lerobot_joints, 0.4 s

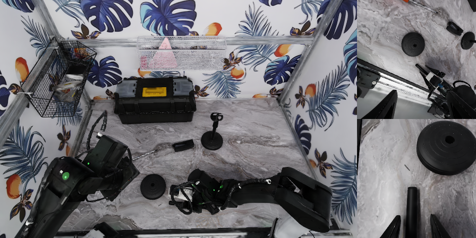R joints 59 95 38 5 -15 -20, 155 38 26, 8 64 -76, 99 -11 1, 42. L joints -34 55 78 -87 -1 -73, 149 207 271, 37 -23 -90, 57 -71 41, 66. Camera -118 54 883, 64 -1 -77, -2 -100 0
{"right_j1.pos": 58.9, "right_j2.pos": 94.6, "right_j3.pos": 38.2, "right_j4.pos": 4.6, "right_j5.pos": -15.0, "right_j6.pos": -19.9, "right_grip.pos": 45, "left_j1.pos": -33.6, "left_j2.pos": 55.1, "left_j3.pos": 77.9, "left_j4.pos": -87.1, "left_j5.pos": -0.6, "left_j6.pos": -73.5, "left_grip.pos": 72}

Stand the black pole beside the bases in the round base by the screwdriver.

{"right_j1.pos": 58.9, "right_j2.pos": 95.3, "right_j3.pos": 38.4, "right_j4.pos": 4.9, "right_j5.pos": -15.8, "right_j6.pos": -19.3, "right_grip.pos": 39, "left_j1.pos": -33.6, "left_j2.pos": 55.1, "left_j3.pos": 77.9, "left_j4.pos": -87.1, "left_j5.pos": -0.6, "left_j6.pos": -73.5, "left_grip.pos": 72}
